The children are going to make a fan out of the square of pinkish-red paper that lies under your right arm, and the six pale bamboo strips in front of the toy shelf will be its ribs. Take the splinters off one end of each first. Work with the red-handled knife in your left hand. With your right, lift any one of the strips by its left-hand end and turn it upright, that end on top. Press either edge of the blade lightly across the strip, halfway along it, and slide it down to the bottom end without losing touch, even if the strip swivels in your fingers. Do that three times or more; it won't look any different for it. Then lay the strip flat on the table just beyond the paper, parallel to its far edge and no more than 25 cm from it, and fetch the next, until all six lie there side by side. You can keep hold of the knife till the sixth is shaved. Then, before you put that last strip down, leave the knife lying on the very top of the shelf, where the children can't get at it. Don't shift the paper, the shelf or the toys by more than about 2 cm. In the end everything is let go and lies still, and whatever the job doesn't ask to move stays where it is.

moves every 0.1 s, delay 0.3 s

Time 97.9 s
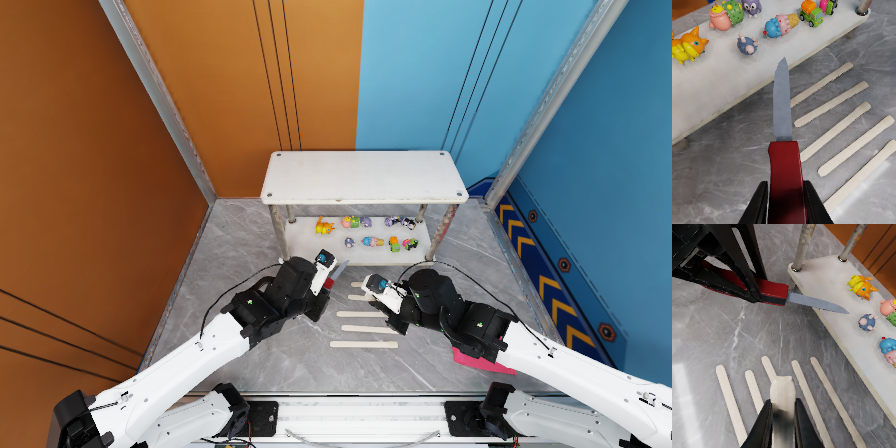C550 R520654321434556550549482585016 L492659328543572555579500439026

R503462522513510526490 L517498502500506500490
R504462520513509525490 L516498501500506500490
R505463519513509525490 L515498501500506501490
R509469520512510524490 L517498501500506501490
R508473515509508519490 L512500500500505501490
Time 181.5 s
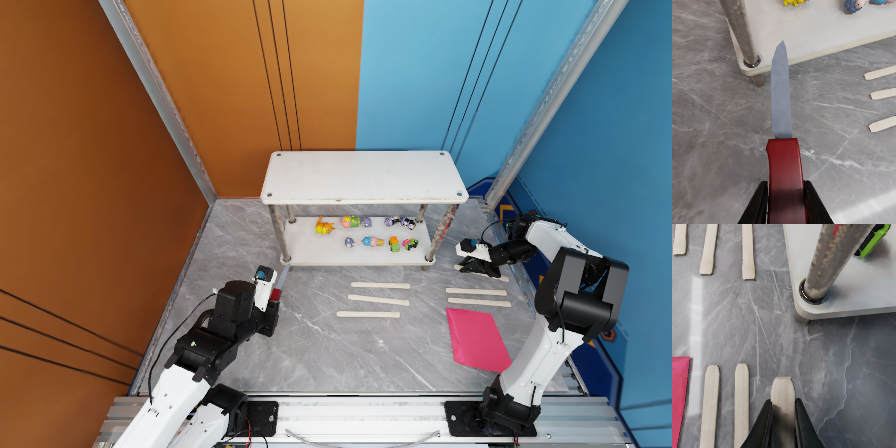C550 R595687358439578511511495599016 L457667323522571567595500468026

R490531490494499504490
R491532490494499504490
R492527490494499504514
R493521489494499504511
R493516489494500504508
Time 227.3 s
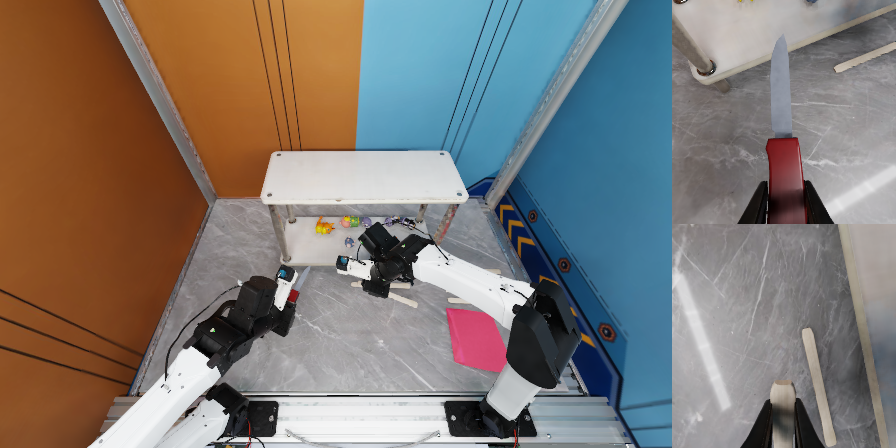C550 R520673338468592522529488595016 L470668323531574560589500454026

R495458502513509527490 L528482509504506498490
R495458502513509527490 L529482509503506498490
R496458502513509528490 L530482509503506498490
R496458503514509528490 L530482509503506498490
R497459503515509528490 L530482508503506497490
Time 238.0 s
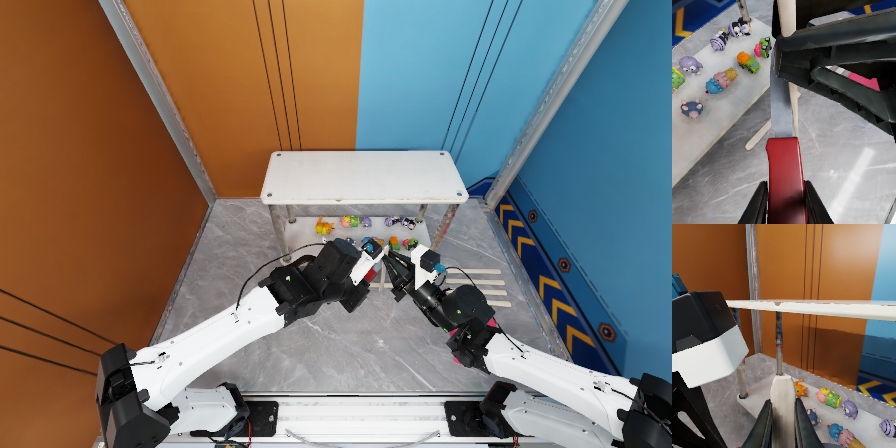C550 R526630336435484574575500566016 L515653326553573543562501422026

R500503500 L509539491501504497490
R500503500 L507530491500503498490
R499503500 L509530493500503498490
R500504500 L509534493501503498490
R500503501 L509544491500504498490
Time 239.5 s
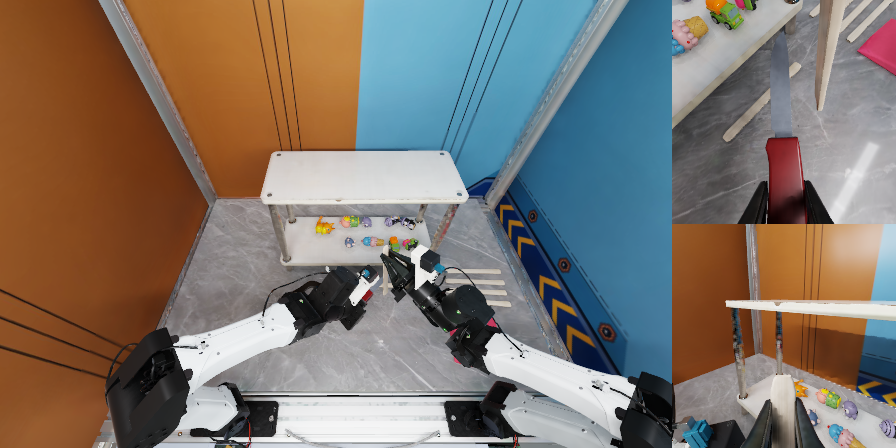C550 R526629336435483574575500566016 L516668327556570544562500421026

R501493499502501502490 L489461497497499503490
R501494499 L490468498
R502494499502501502490 L489469496498498502490
R502493499502500502490 L488470493497498503490
R502491499503500503490 L490460494498498503490
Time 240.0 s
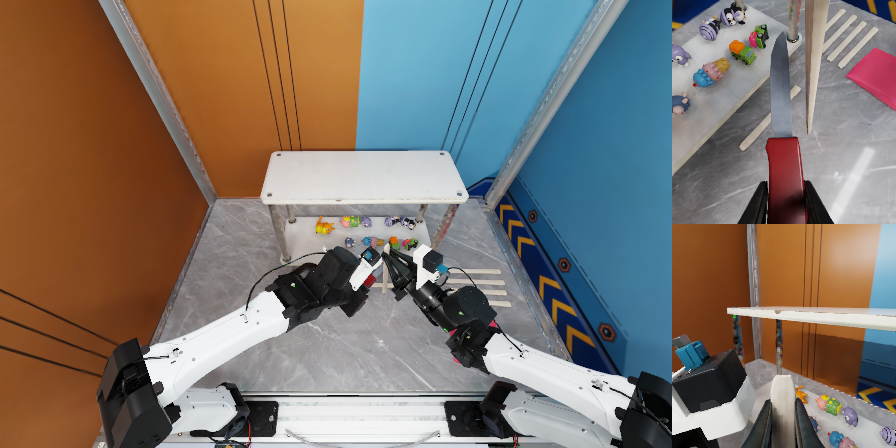C550 R526627336435480574575500566016 L516652328557569545562500422026

R502493499502500502490 L492469495
R501495499 L496488490498500503490
R500498499 L500508484496502505490
L501526484496503505490
L501538487496503504490
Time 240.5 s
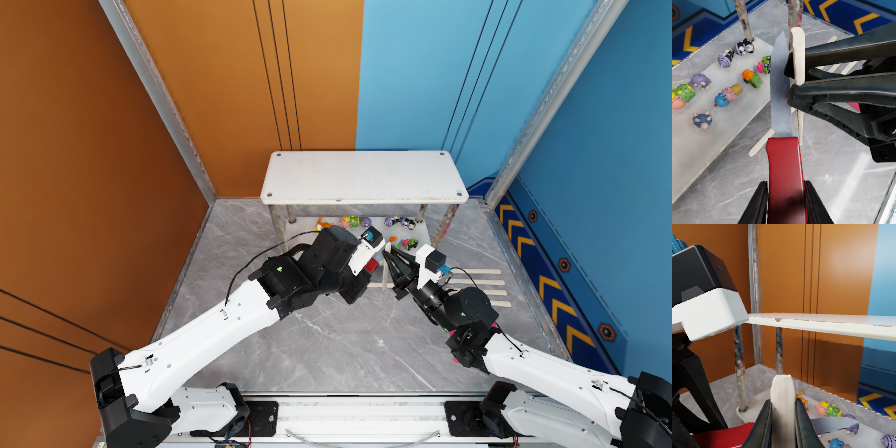C550 R526625336436476573575500566016 L516637328558568546562500421026

R501498500 L502552486496504503490
R501497500 L502540487497504502490
R501497500 L505532489499504499490
R500497500 L509527491501504496490
R500497500 L510537489501505497490
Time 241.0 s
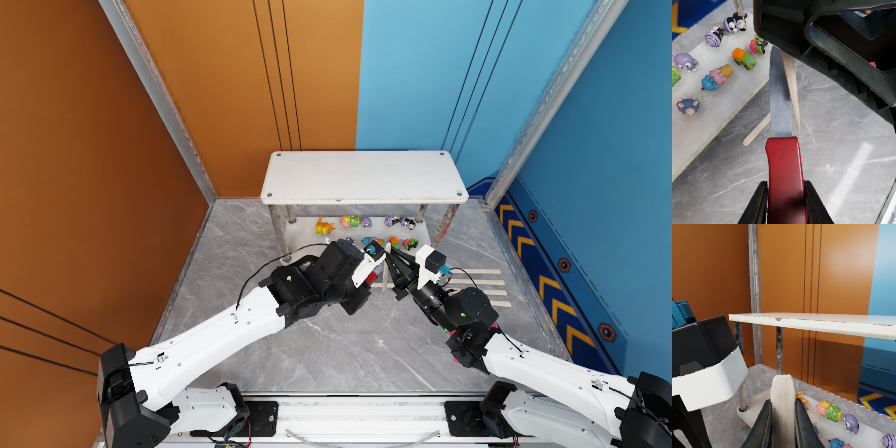C550 R526626335436477573575500566016 L515652324553574542561501421026

R500497500 L508529489500505497490
R500497500 L509529489500505497490
R500496499 L511531489500505497490
R500496499 L511537487500506498490
R501496500 L509537487499506499490
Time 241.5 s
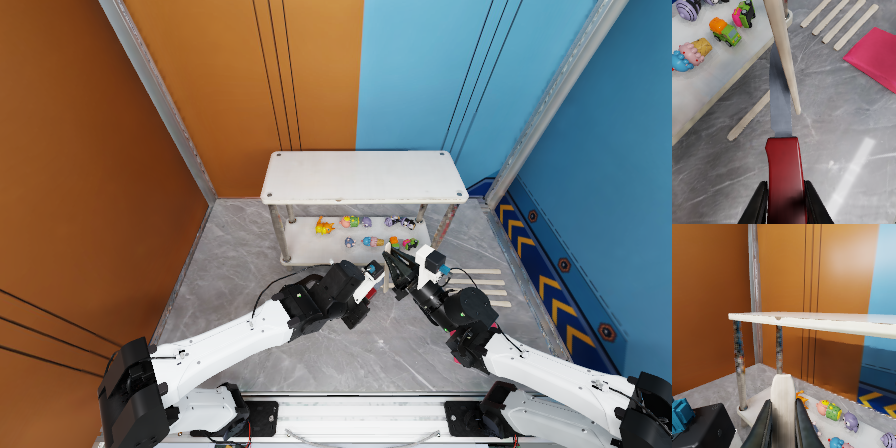C550 R526626336436477573575500566016 L517663323555572542560501420026

R501496500 L503520493499504499490
R500496500 L499504500499501499490
R500497499 L496493505
L494491506500498499490
L492490508500497499490
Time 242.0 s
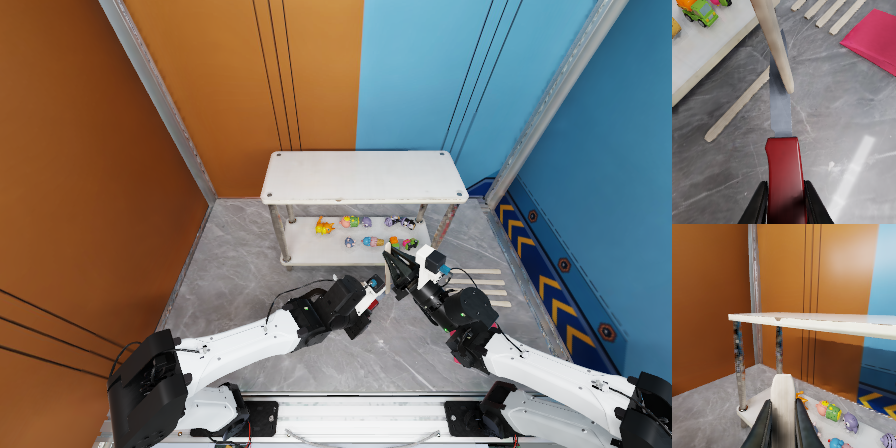C550 R526625335436476573575500566016 L519673320557572539557500418026

L492488508501497499490
L491488507500497499490
L491487507501497499490
R499502501 L492486506501497499490
R499502501 L493487504
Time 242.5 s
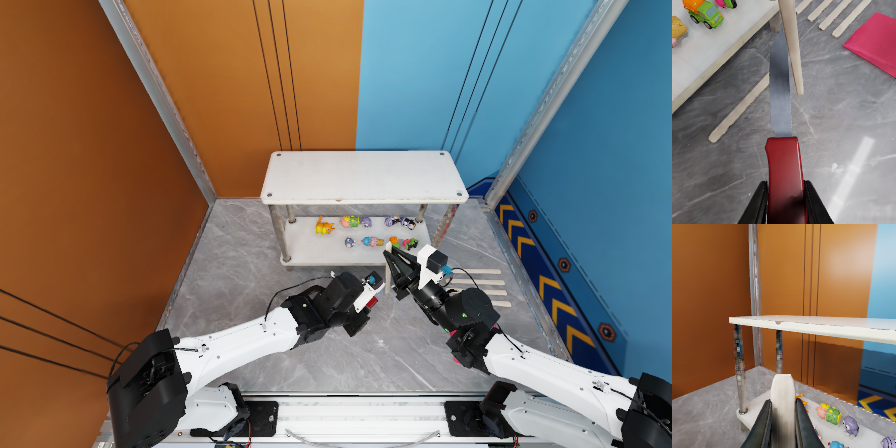C550 R526625335436475573575500566016 L517673322556573540558500419026

R499503501 L494489503
R499503501 L494491502
R499503501 L495491502
R500503501 L495491502
R500503501 L495491502
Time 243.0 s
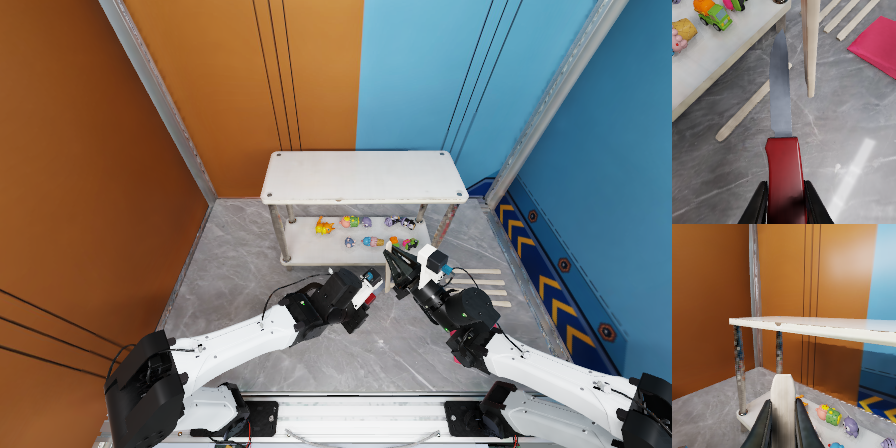C550 R526624335436475573575500566016 L517671323555572541559500420026

L496492502
L498494502
L499498501
hold
hold
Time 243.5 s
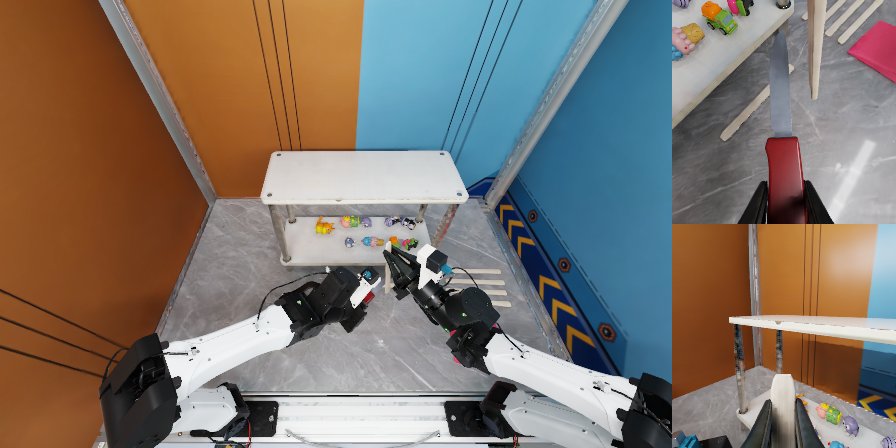C550 R526625335436475573575500566016 L516669323556571542560500420026

hold
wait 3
R508507502498497495490 L485501499500496500490
R516513505496494491490 L470500498500492500490
R521516505495492488490 L461502497499490500490
R519518501494489486490 L454506495498488502490
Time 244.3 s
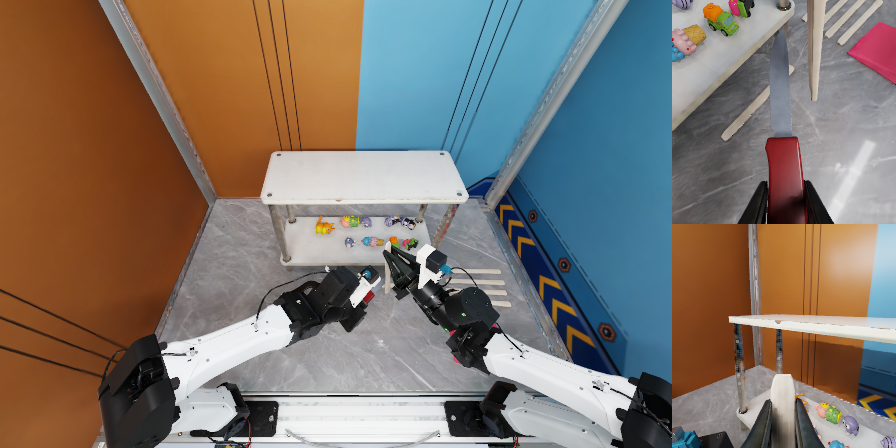C550 R527625336435477573575499566016 L515669324556571542560500420026

R514523498493486484490 L453512494497487503490
R512522498493485485490 L454515493497488504490
R512522497493484484490 L453515493497487504490
R513522496493484484490 L452514493497487503490
R512520495494484484490 L454515493496488503490
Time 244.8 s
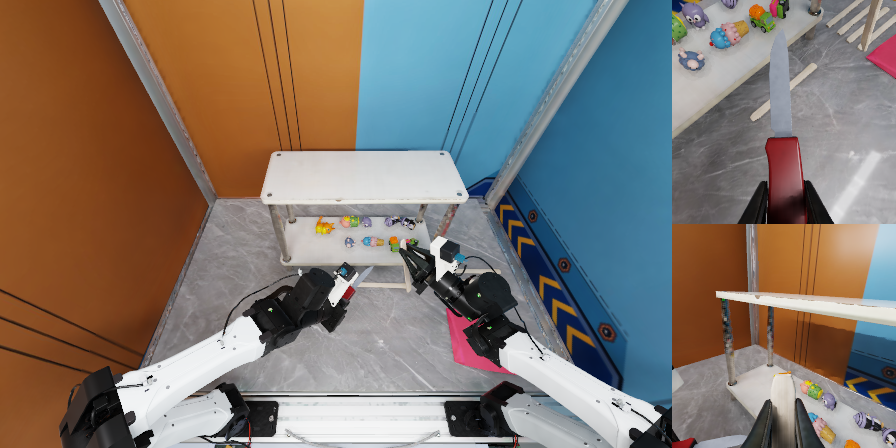C550 R539632341430492571571494570016 L500665323551569551571500429026

R513522495493484484490 L453515493496487503490
R514525496493483483490 L453516492495488504490
R514526496493484484490 L456517492495489504490
R515527495492484485490 L455517491495489504490
R516527493492484485490 L456518489495489504490
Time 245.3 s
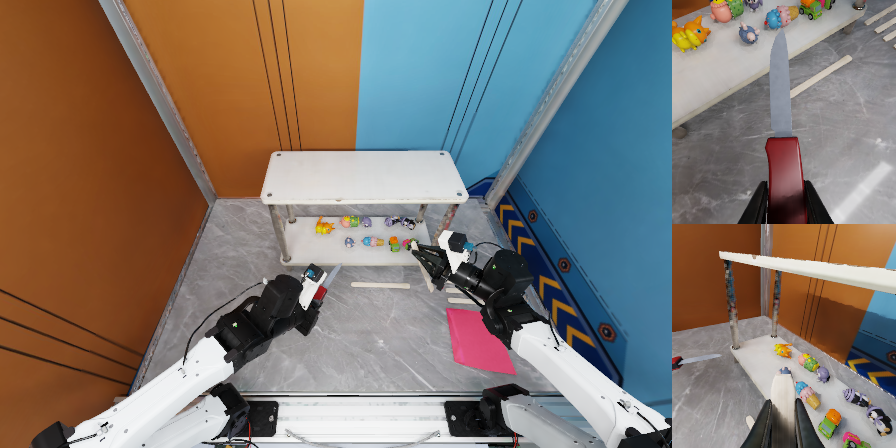C550 R548637344422511561560488579016 L482664323543568560582500442026

R516525493493485486490 L458518489495491504490
R520528493492483484490 L474518490494496503490
R524532492490482482490 L490518491494500503490
R529535493489481481490 L501518492494503502490
R529537489488481481490 L502517493495503502490
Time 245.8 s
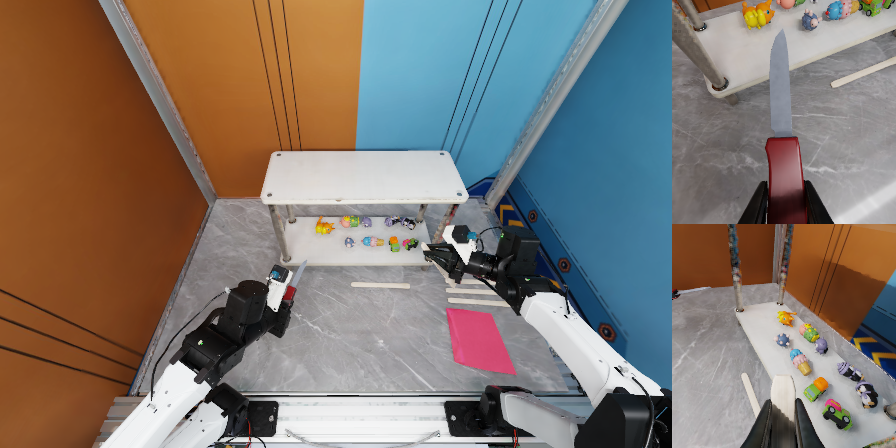C550 R557644348419532550547485587016 L464663322530567568591501459026

R518530482490483487490 L502516494495503502490
R519528481490484486490 L502516494495503502490
R523527484489485485490 L502513495496502502490
R522522488490487487490 L501508497
R525526489490489489490 L501503499
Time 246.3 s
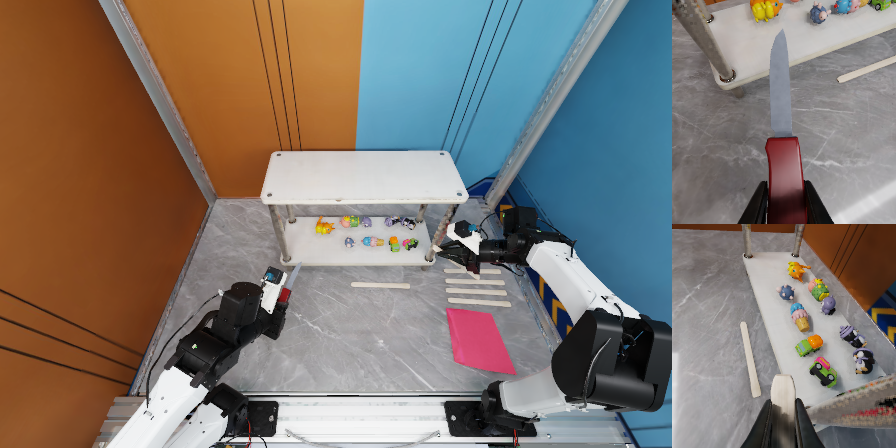C550 R569655352422554533529484595016 L464665321530569565591500458026

R526528487490490491490
R531528492490490491490
R533529495492492494490
R532528496493493497490
R531527496494495499490
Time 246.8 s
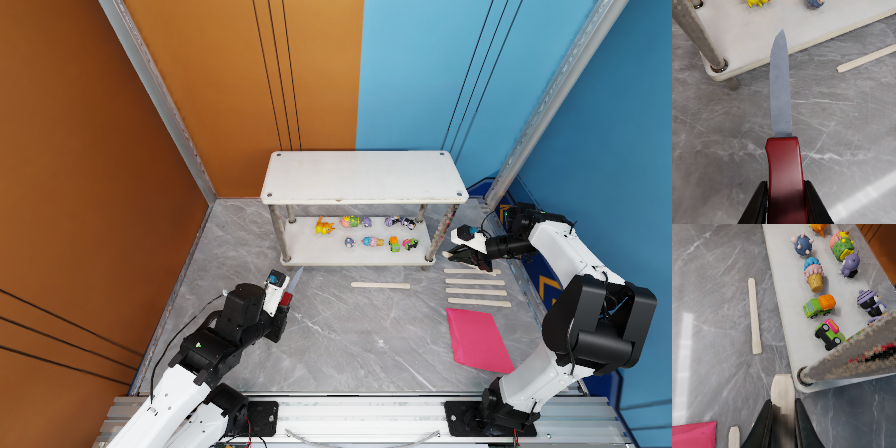C550 R581663355430568521516487598016 L464667320530571563590500457026

R520519494494496501490
R514514503495496502490
R510511513495496503490
R512512523495497503490
R505519524492498504490
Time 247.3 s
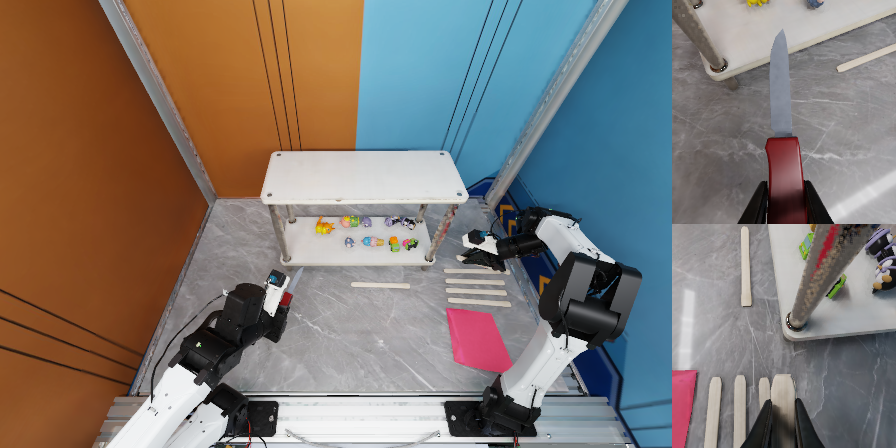C550 R595673359434573517512488598016 L464667320530571563590500457026

R497523521489498505490
R493523520487499505490
R486531509486499505490
R481538497485500505490
R480544488485500505490
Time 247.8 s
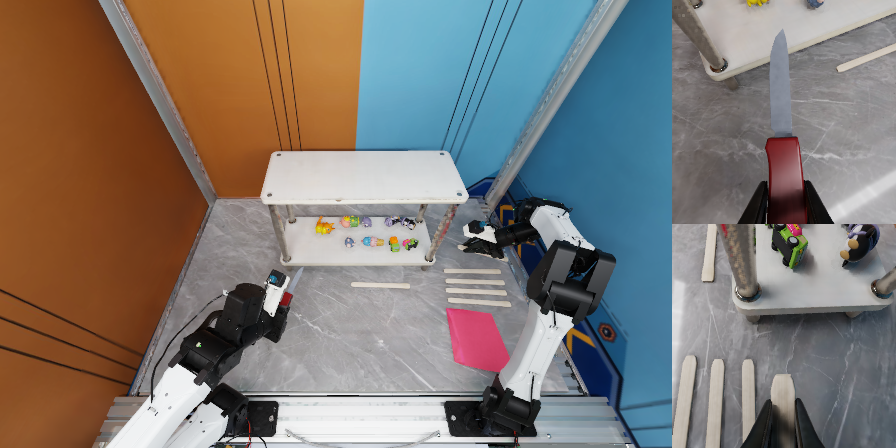C550 R601680376434573517510486599016 L464667320530571563590500457026

R485535489488500504490
R488533490490501504490
R489536489491501505490
R489538488491500505490
R491536487491500505490
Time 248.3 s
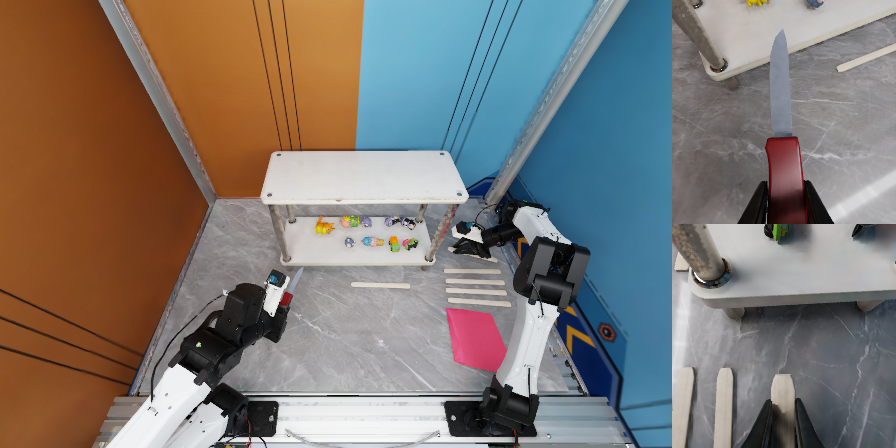C550 R597689378434574512510493599016 L464667320530571563590500457026

R492529487491500505514
R493522486491500505511
R493515486492500505509
R493510486492500505500
R493508486492500505500
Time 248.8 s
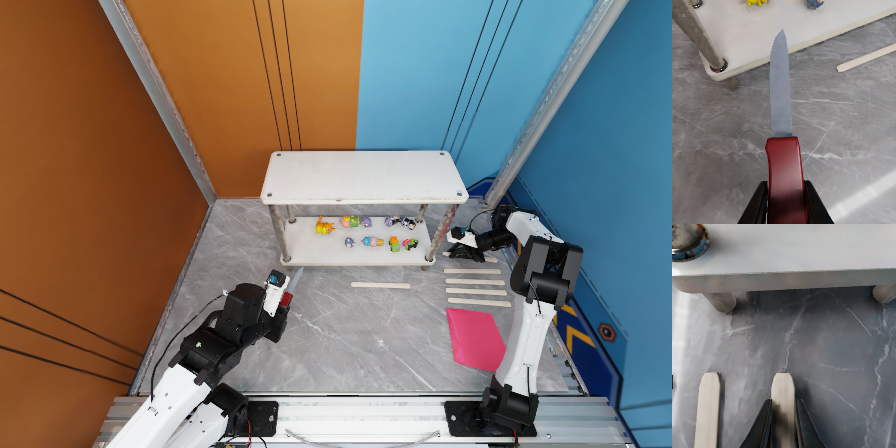C550 R596697379434574511509494599027 L464667320530571563590500457026

R492508486492500505500
R493497487493500504500
R494489488494500504500
R496483491495500503500
R497479495497500502500
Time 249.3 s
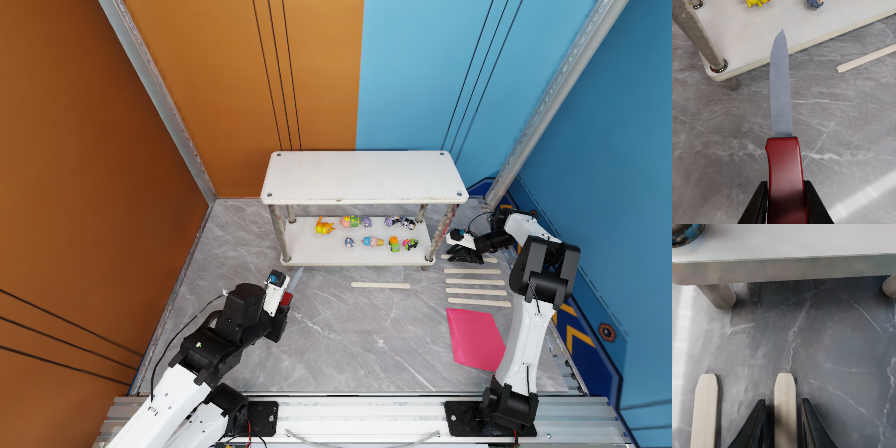C550 R595698377432573509510497599026 L464667320530571563590500457026

R498476499
R499476501
R499477501
R499477501
R499476501
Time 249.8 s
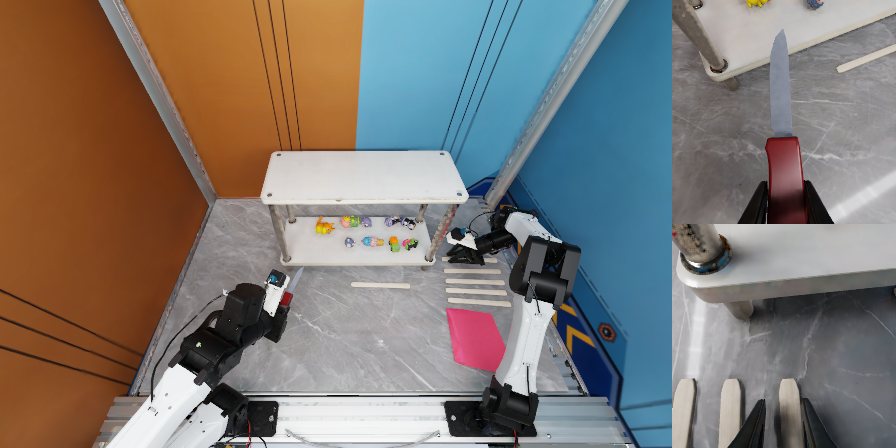C550 R595695375431572505510502600026 L464667320530571563590500457026

R500476501
R500478501
R500479502
R499481502503500500500
R499482503503500500500
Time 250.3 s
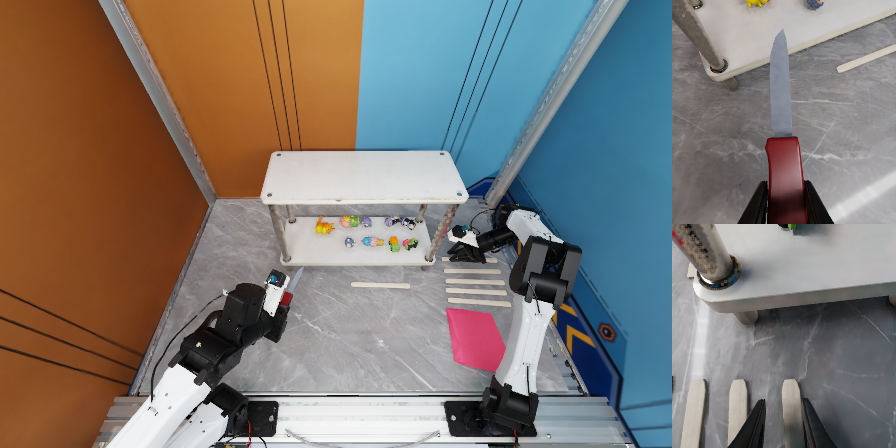C550 R594693375431572504509504599026 L464667320530571563590500457026

R500482503504500500500
R500482503504501500500
R500483503504501500500
R499485503503500500500
R499489502
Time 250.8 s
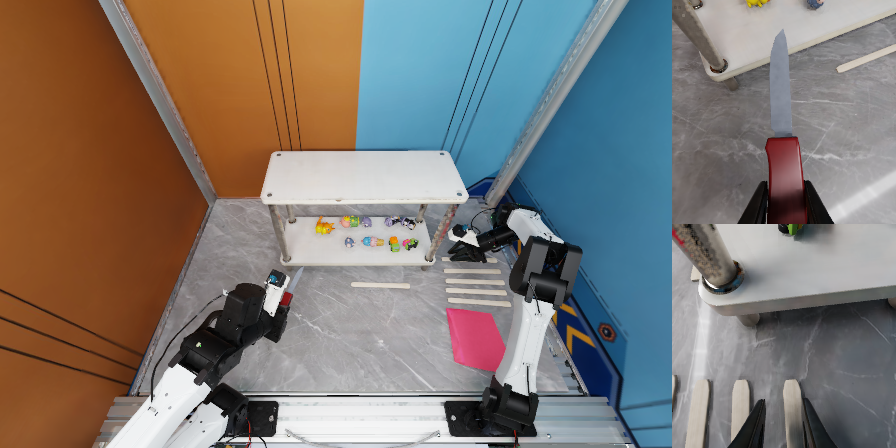C550 R594692374431572504509504599026 L464667320530571563590500457026

R499496501
hold
hold
hold
hold
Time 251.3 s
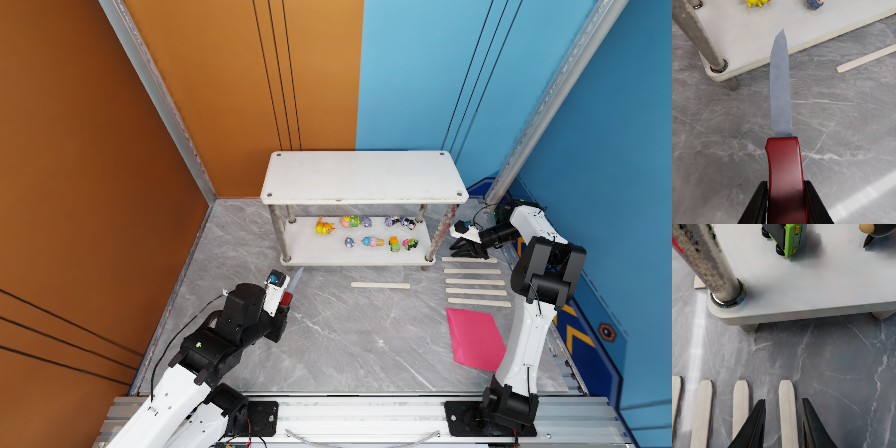C550 R594688375431572506510501600026 L464667320530571563590500457026

R500499485
R500496470
R500493459
R504492473504500498500
R506495475506500498500
R505500472505499498500
R504502462503499498500
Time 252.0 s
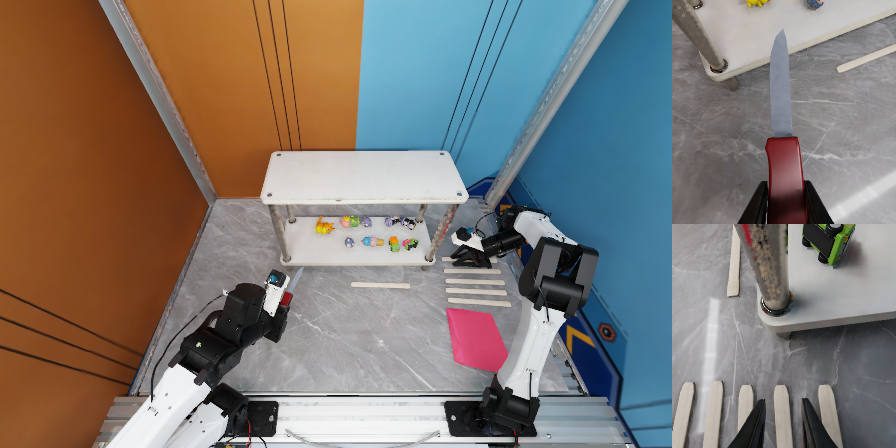C550 R593685363429571504511506599026 L464667320530571563590500457026

R505501472503498498500
R505499472504498497500
R504501468503498497500
R502502458501498497500
R504502469502498497500
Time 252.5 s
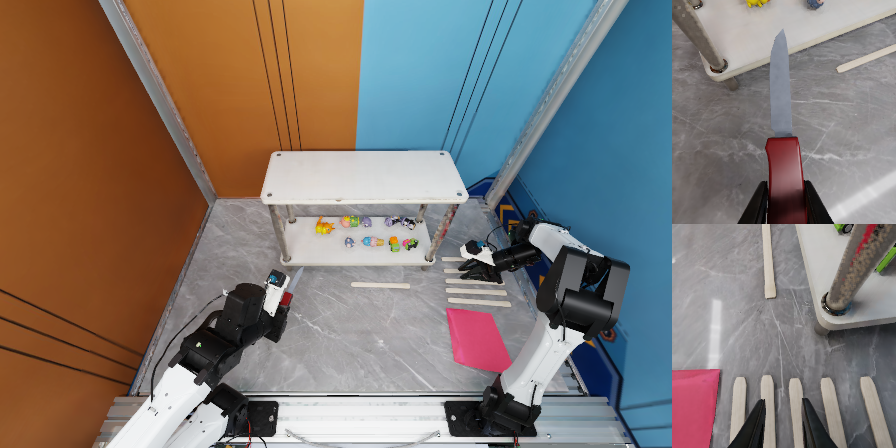C550 R593681351429570506511502599026 L464667320530571563590500457026

R499503470502497495500
R494504467500497494500
R489504459499497493500
R494504471500497494500
R485506482500498491500
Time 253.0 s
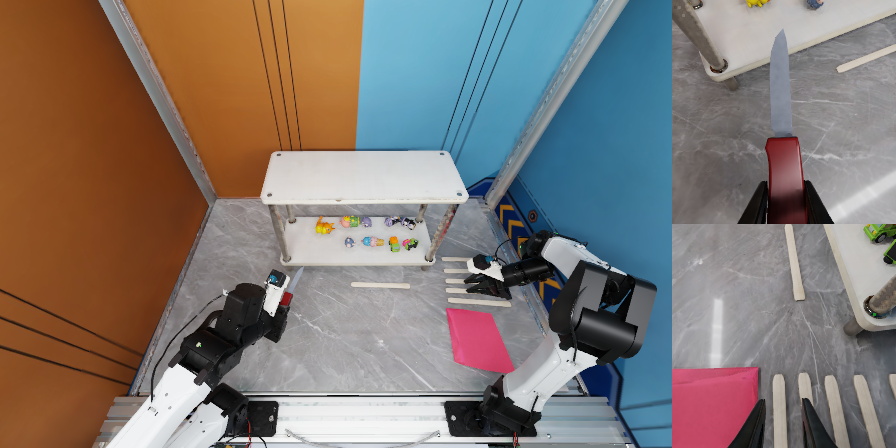C550 R591679336429570507512502599026 L464667320530571563590500457026

R475509490498498489500
R464509490497498487500
R474507496498500489500
R477509501497503488500
R474511504497504487500
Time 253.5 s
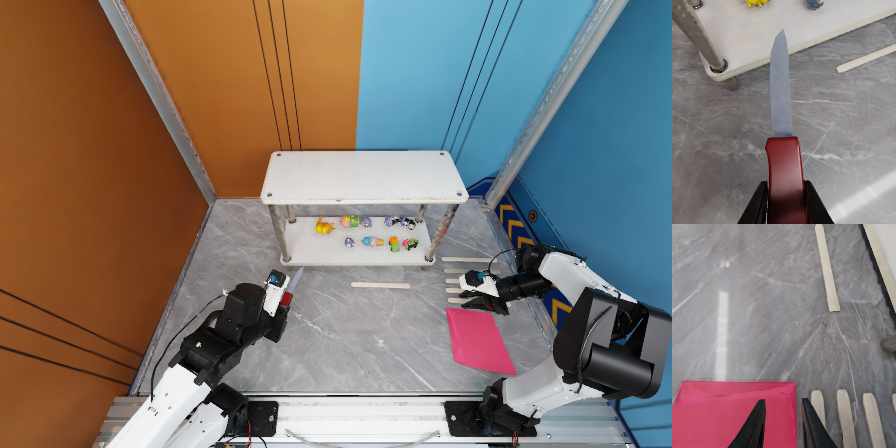C550 R581677326435576505506499600026 L464667320530571563590500457026

R466512504497503485500
R474509505498504488500
R477509508498506487500
R475511509498506486500
R467510509499505485500
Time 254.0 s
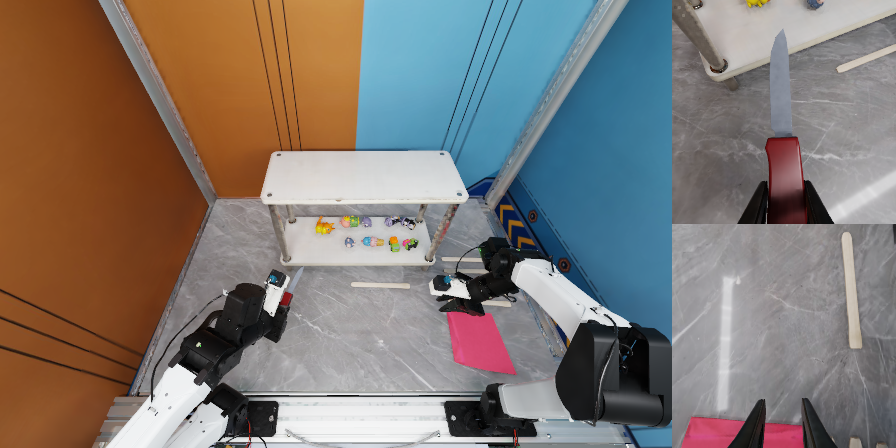C550 R565676324445583501501499600026 L464667320530571563590500457026

R474507511501505488500
R475505516503506488505
R471504519503506487505
R463505518503505485500
R471507517503505488500
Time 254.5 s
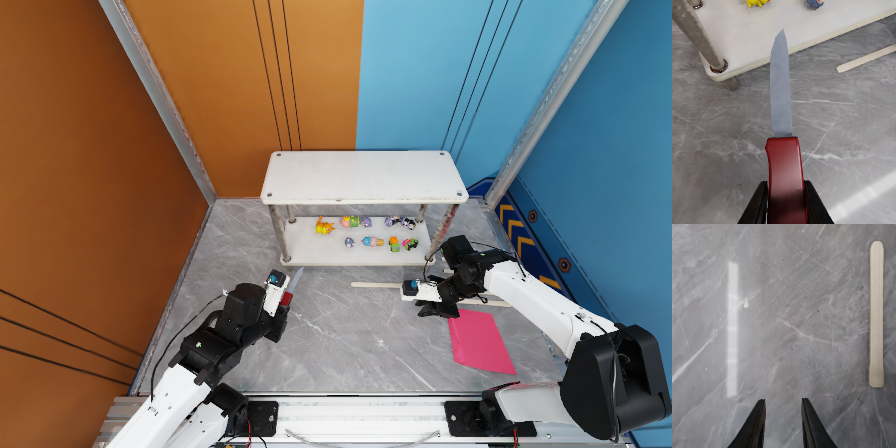C550 R553678322456590497502504600028 L464667320530571563590500457026

R473508517503506488500
R470508517503506487500
R461507518503504486500
R469508514503504488500
R472510517503505488500
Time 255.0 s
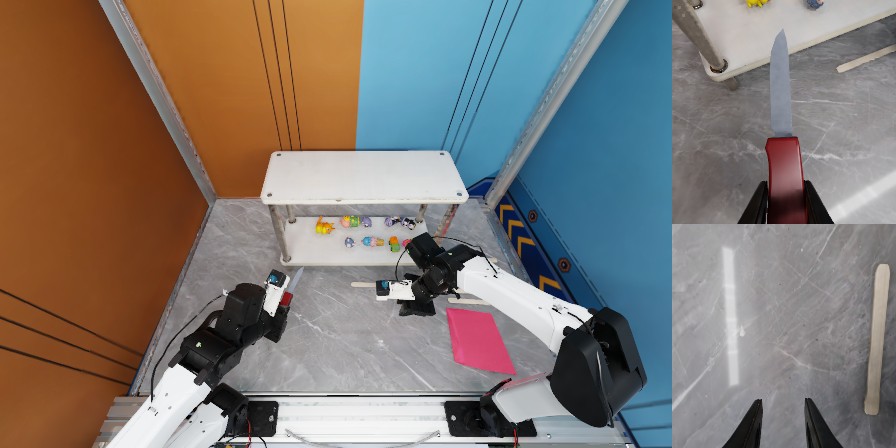C550 R539678323468595497501503600031 L464667320530571563590500457026

R472511519502505487500
R464511524503504486500
R471512518503502488500
R484515526502503490500
R493517536502503491500
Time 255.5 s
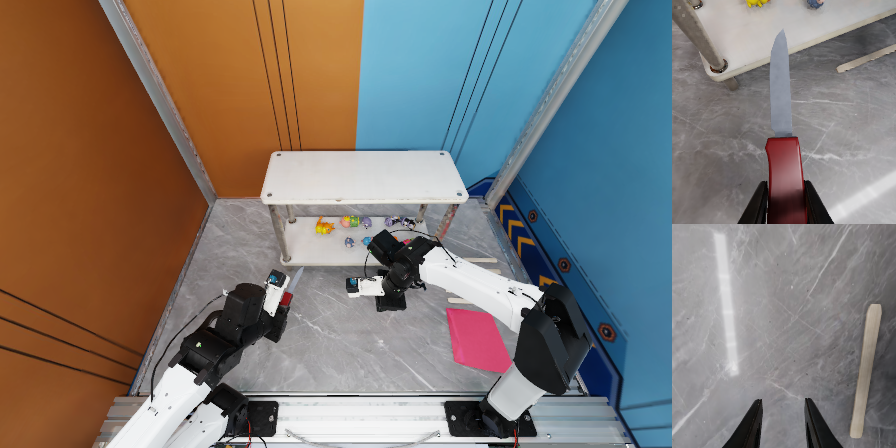C550 R523678327480598497501503600031 L464667320530571563590500457026

R493519547503503493500
R496520540503502494500
R500519534502500494500
R502517530502499495500
R501516531503499496500
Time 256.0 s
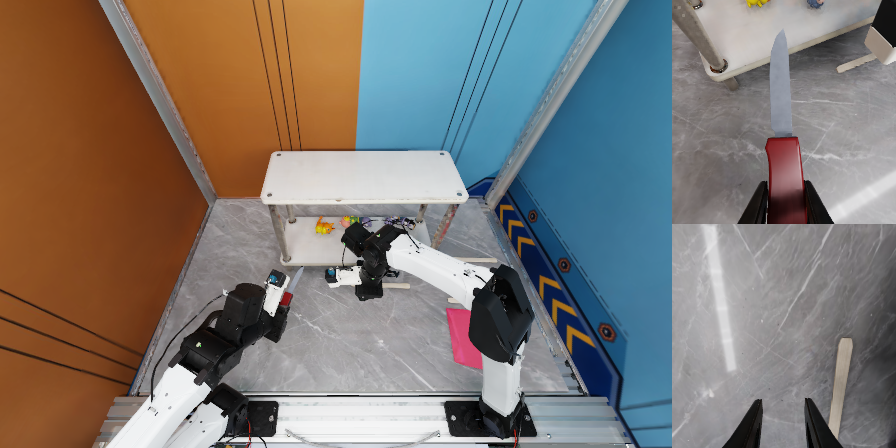C550 R516682337486599498504503600031 L464667320530571563590500457026

R503518528503499496500
R503518524502499496500
R502517522502498497500
R501516520502498497500
R501515519502499497500
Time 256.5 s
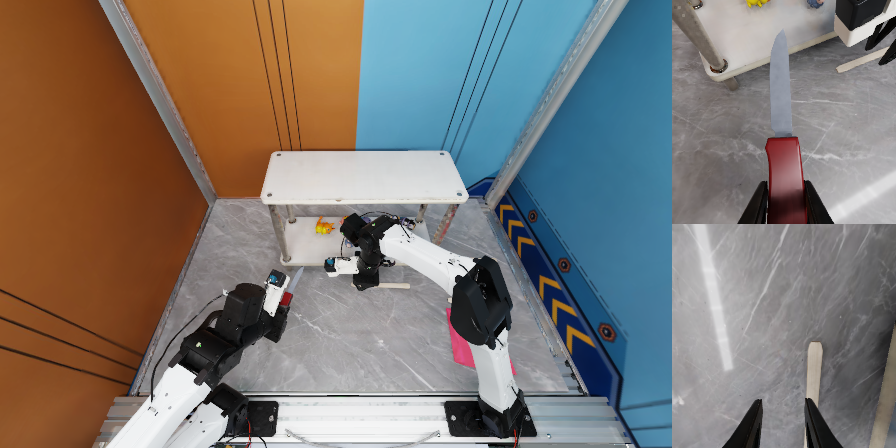C550 R516684344488599497504503600031 L464667320530571563590500457026

R501515519502499497500
R501516519502499497500
R502516517502499497500
R502515513502499497500
R502514511502499497500
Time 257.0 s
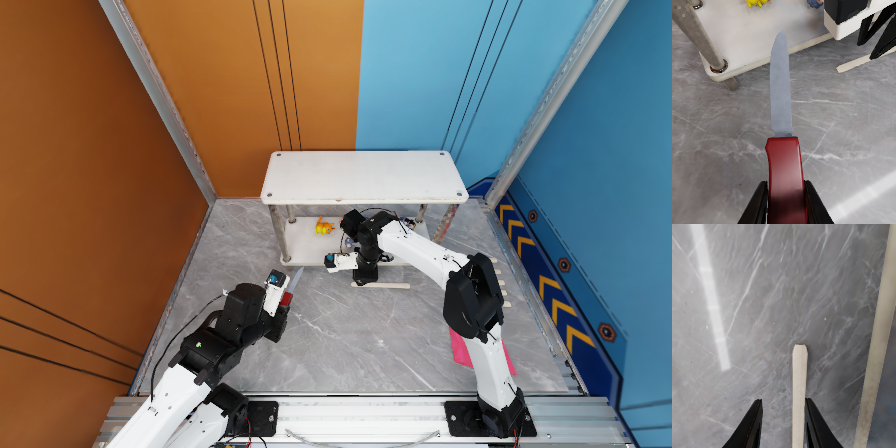C550 R516685348488599498504503600031 L464667320530571563590500457026

R501514510502499497500
R501514510502499497500
R501513510502499497500
R501512509502499497500
R500507508503500499500
R499502507
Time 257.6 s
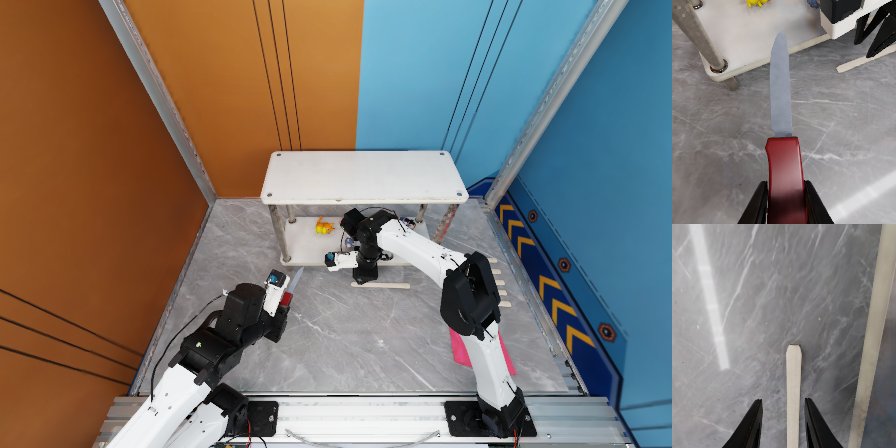C550 R516687350489599497503503600031 L464667320530571563590500457026

R499499505
R500499502
hold
R500499498
R500499498
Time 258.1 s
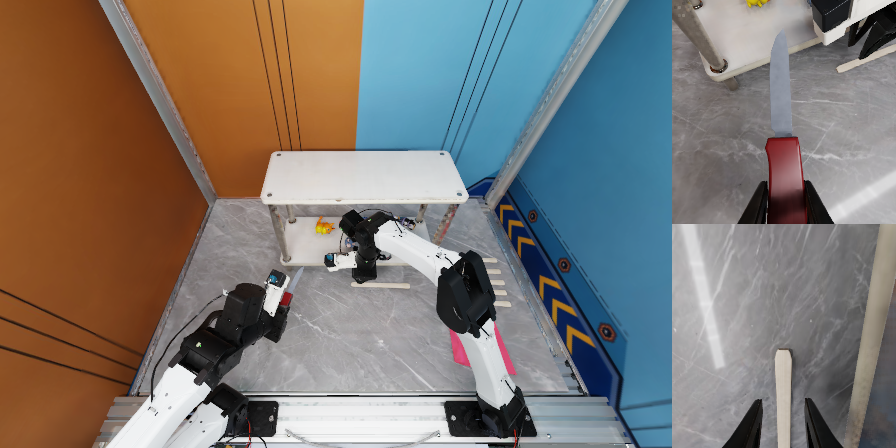C550 R516689352490600500503501600031 L464667320530571563590500457026

R501499497
R501500498
R501500497
R500499498
R500498499
R499497500
R499497500
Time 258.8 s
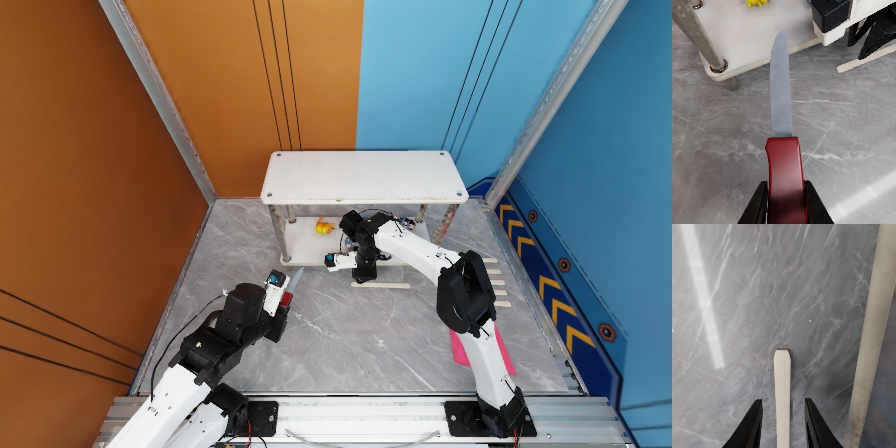C550 R517689352491600499503501600031 L464667320530571563590500457026

R500507498
R502517497500499500500
R502525497
R499525501
R496522505502499502500
R495520506502499502500
